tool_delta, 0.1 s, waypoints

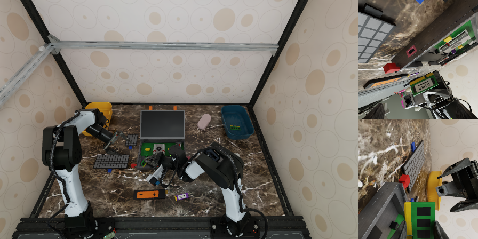R -141 799 401, -93 28 22, -26 -96 12, 31. L -259 771 461, 74 65 -20, 56 -42 71, 75. Camera 875, 2 76 65, 100 -2 0

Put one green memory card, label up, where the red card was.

R498524496477503468494 L444511524488472464501
